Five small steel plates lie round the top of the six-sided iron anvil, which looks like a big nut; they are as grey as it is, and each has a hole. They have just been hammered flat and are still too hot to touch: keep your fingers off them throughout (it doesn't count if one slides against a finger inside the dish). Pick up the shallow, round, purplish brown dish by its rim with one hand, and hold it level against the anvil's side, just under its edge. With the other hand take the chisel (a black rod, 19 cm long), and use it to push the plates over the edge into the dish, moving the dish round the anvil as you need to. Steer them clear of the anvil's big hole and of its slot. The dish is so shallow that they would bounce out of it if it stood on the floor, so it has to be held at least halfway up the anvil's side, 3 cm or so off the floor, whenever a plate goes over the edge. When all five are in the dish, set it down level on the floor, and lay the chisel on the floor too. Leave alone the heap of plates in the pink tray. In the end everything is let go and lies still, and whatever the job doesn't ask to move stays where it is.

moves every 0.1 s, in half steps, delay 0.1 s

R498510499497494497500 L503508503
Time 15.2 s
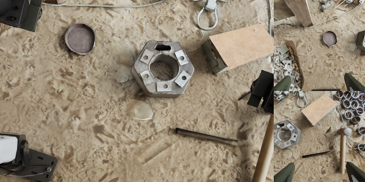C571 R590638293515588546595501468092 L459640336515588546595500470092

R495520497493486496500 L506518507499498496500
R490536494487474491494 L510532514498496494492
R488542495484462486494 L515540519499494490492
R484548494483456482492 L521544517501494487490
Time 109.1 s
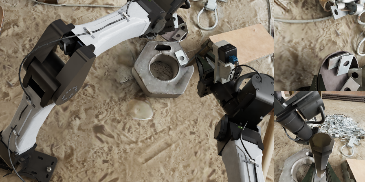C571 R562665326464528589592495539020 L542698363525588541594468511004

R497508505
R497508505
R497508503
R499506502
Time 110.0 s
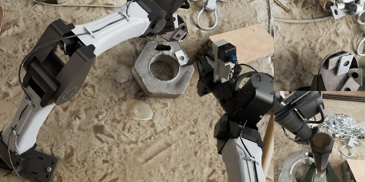C571 R562665327464528589592496539020 L542698363525588541594468511004

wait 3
R498500501
R496498501
R497498503
R497498505498498501490
R498500507
R498500509
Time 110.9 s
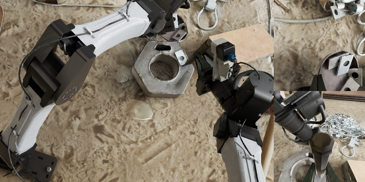C571 R561665328463528589592496539020 L542698363525588541594468511004

R496500507
R496500507498498501490
R498500509
R498500509
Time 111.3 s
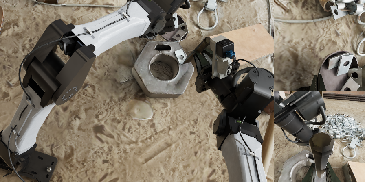C571 R561665329462528588591496540020 L542698363525588541594468511004

R496500507498498501490
R496500507
R496500507
R498500507498498501490
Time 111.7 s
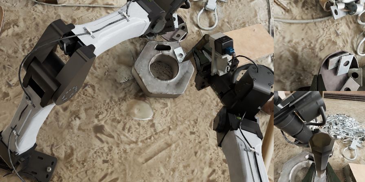C571 R560665331461529588591496541020 L542698363525588541594468511004

R498500509
R498500509
R496500507498496501490
R496500507
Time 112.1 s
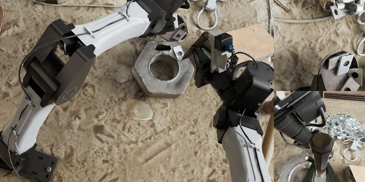C571 R560665333461529587591497542020 L542698363525588541594468511004

R496500507
R493500506
R493500506
R496500507500496500490
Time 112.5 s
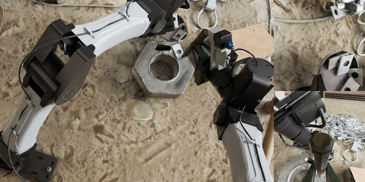C571 R559665334460529587590497543020 L542698363525588541594468511004

R496500507
R496500507
R494500508
R494500508
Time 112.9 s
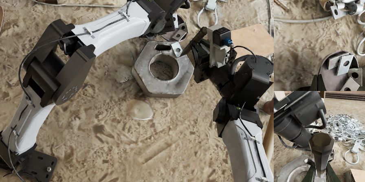C571 R559665335459529587590497543020 L542698363525588541594468511004

R496500509500496500490
R496500509
R496500509
R494500508
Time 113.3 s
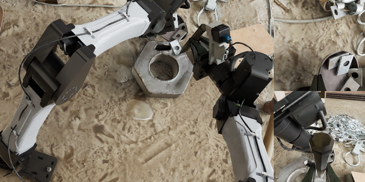C571 R558665337458529586590497544020 L542698363525588541594468511004

R494500508
R494500508500496500490
R496500509
R496500509
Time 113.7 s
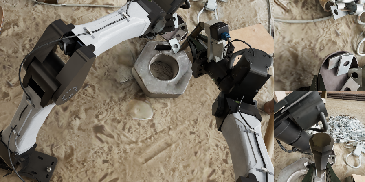C571 R558665339458529586589497545020 L542698363525588541594468511004

R496500507
R494500508
R494500508500496500490
R496500509
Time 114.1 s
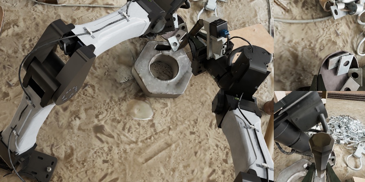C571 R557665340457529585589497546020 L542698363525588541594468511004

R496500509
R496500507
R494500508
R494500508
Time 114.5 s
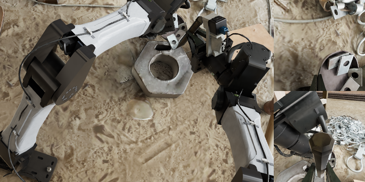C571 R556664342456529585588497547020 L542698363525588541594468511004

R494500510500496500490
R495500512
R494500516
R492500517500496500490
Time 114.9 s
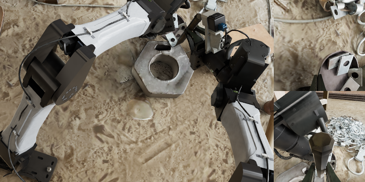C571 R556664344455529585588497548020 L542698363525588541594468511004

R490500517
R492500517500496500490
R493502519
R494504518498496501490
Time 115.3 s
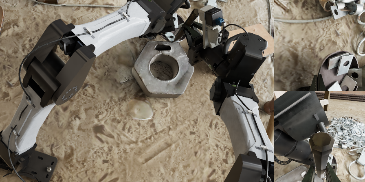C571 R554664348453529584587497550020 L542698363525588541594468511004

R495506512
R495504512
R493500512
R492496510
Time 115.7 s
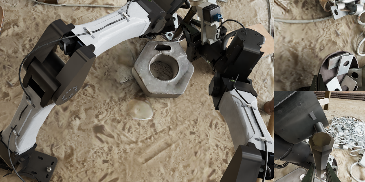C571 R554666349453530583586498550020 L542698363524587542594469511004

R496492507502498499490
R499490504
R499488504
R499488502
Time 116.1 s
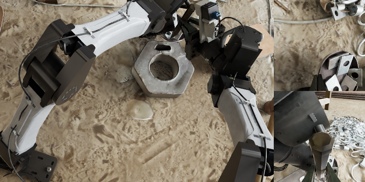C571 R553665350452529583586498551020 L542698363524587542594469511004

R500492500
R500494500
R500496500
R500494500
R500496500
hold
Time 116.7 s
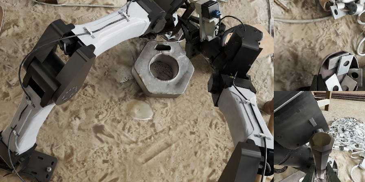C571 R553665351452529583586497551020 L542698363525588541594468511004

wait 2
R503488497
R505478497
R518460491 L502502506
R529440486506498498490 L503502512
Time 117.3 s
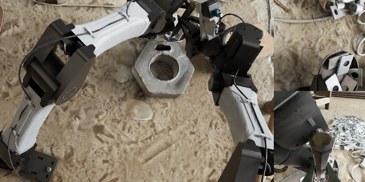C571 R553665351452532582586500551020 L542698363525588541594468511004

R542432470507496494490 L503504518
R553426459510494489490 L502508522
R539440444505488480490 L500512525
R522460436500480469490 L500514525
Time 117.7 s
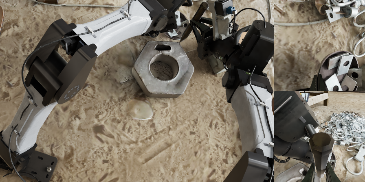C571 R561661346453539580587502550020 L545697365526587542594467510004

R506476430496476462490 L496516526
R505480434499472457490 L493516527
R510480435500472454490 L490520523
R515484438500474454490 L491522519
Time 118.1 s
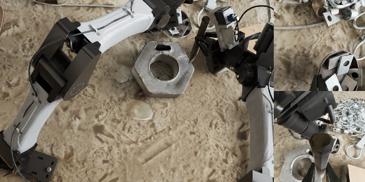C571 R562663333452559565579498561020 L545699368526587542594467510004

R517492440500476452490 L491526515
R520498441496476453490 L494526516
R520506441493478452490 L494526516
R521512441492478453490 L492528517
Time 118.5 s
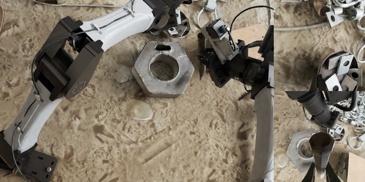C571 R563665324457572554571490570020 L546702369526587542594467510004

R521520441490478455490 L491530515
R519524439486478456490 L489532513
R518532442484478457490 L489532511
R515538440482478457490 L488530509
